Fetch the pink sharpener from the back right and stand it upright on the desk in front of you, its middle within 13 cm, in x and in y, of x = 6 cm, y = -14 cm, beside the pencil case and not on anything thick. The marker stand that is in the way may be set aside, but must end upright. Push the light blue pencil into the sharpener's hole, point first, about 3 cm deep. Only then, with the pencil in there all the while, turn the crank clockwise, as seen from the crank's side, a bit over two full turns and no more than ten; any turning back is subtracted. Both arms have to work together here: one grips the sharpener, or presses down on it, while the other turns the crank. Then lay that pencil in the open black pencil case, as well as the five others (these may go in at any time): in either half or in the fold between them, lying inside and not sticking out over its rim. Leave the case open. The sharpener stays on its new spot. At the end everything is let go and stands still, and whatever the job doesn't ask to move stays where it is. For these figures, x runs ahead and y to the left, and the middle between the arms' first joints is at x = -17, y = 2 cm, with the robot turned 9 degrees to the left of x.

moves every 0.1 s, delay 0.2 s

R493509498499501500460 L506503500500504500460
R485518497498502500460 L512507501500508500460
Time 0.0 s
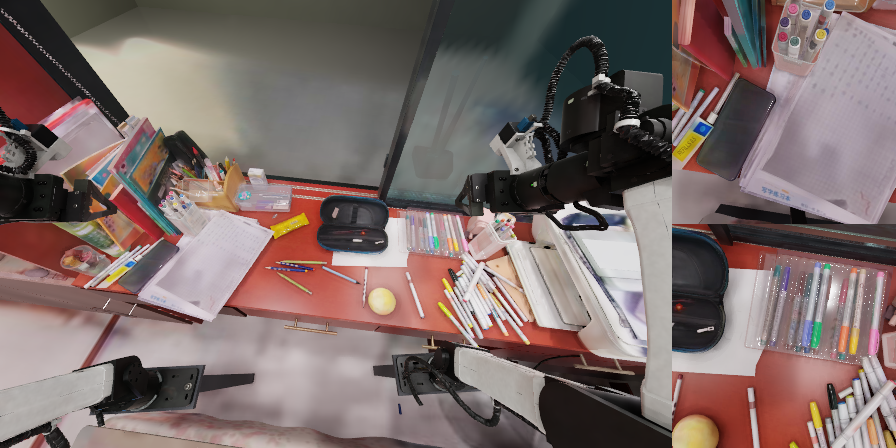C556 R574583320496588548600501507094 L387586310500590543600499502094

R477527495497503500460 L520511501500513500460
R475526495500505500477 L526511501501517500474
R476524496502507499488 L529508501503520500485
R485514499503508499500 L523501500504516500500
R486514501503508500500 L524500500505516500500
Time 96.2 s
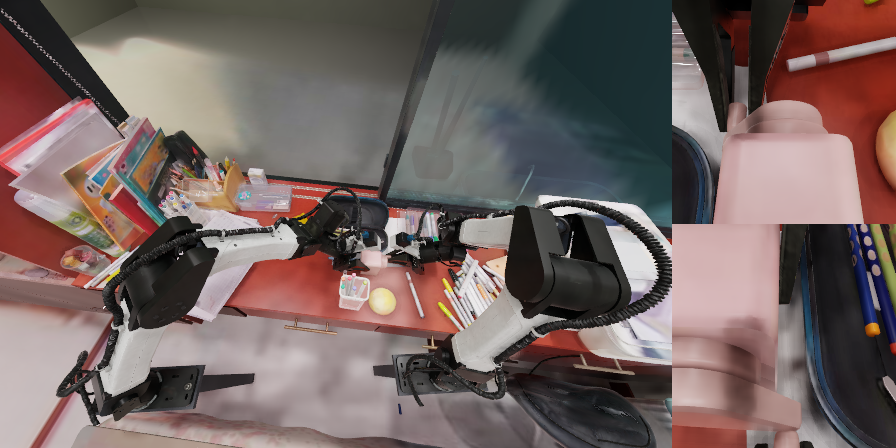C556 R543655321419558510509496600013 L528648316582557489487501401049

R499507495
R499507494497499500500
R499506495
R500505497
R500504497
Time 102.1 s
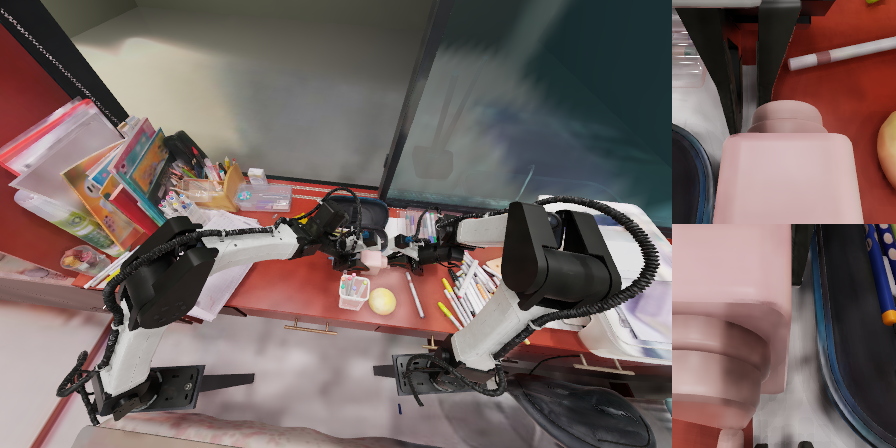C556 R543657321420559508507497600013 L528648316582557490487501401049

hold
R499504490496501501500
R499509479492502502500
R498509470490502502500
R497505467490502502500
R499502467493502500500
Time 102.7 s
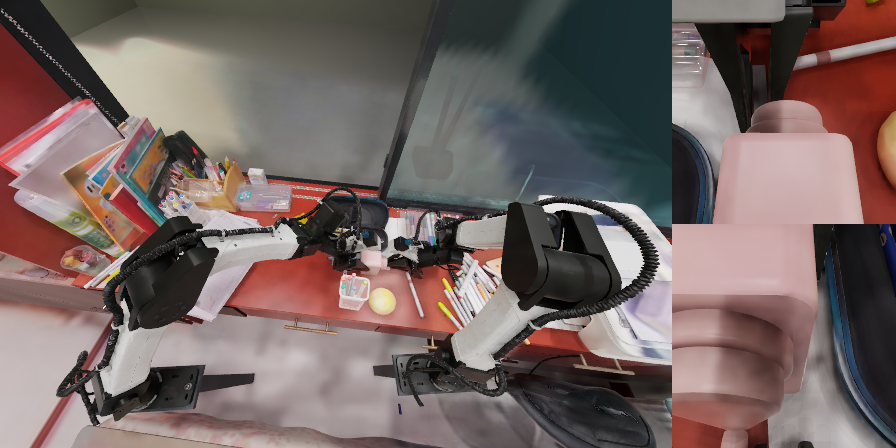C556 R542658317418558505508502600013 L528648316582557490487501401049

R499501465495502499500
R500494469499502498500
R500488474504502497500
R501480484511502496500
R501475490515501496500
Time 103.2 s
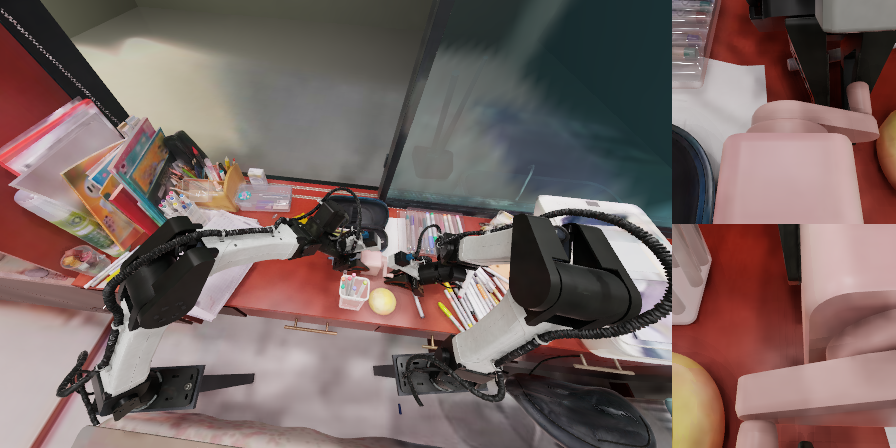C556 R540657304418557505510506599013 L528648316582557490487501401049

R502470503519500495500
R502466511521500495500
R502465518520499496500
R502466522518499497500
R503472527513499498500
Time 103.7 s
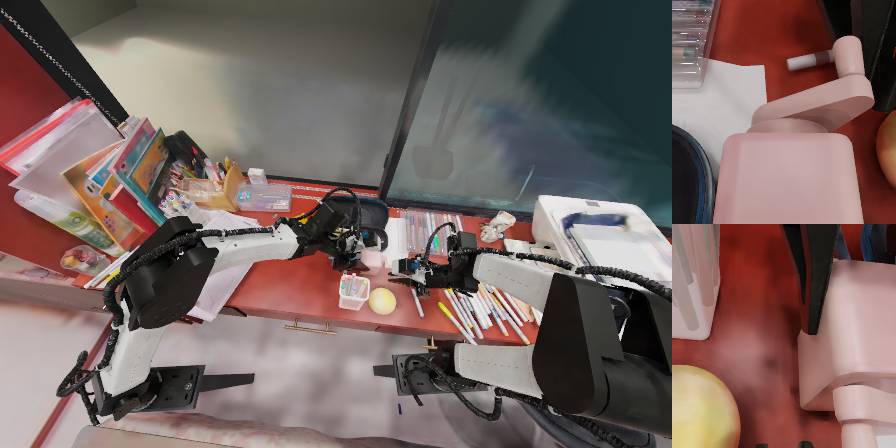C556 R541645306422559521510478597013 L528648316582557489487501401049

R502474530510498498500
R502482529506498499500
R501492525501498500500
R501502517497499501500
R500505511496499501500
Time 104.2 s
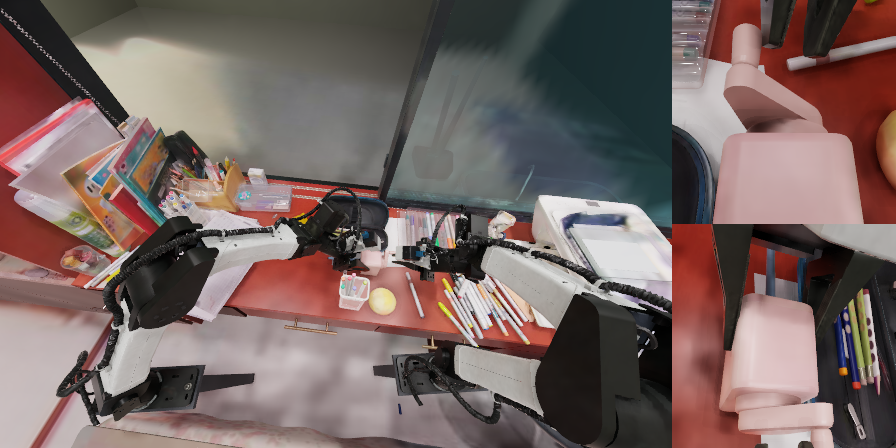C556 R543637316423558527508467594013 L528648316582557489487501401049

R500502507
R500499506
R508496505501503500500 L500500499500500500527
R515496504501507500500 L500500499500500500527
R526493502503512499500 L502495501501500498518
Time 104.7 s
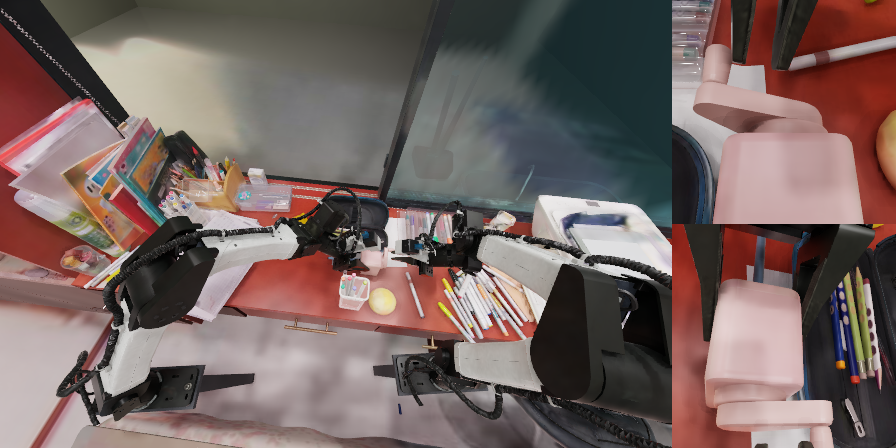C556 R543640318423559525508471595013 L527649315581558489486500401056

R534489500505515499500 L512471510506499492500
R537483498509517497500 L509466512507499491500
R537478497511517496500 L505465513507499492500
R525483496509512496500 L497464513507499494500
R515489496505508498500 L490463512507500496500
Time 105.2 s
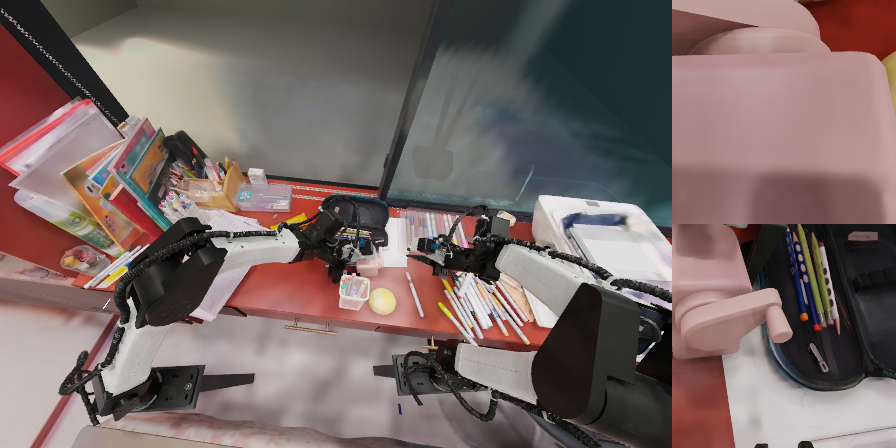C556 R556635319431558545527463589013 L524657312576563485486493401074

R505497496501503500500 L482463512507500497500
R502500497 L478462513507500498500
R501500497 L478463511507500498500
R500499497 L481464509508501498500
R500499497 L488466507508501497500
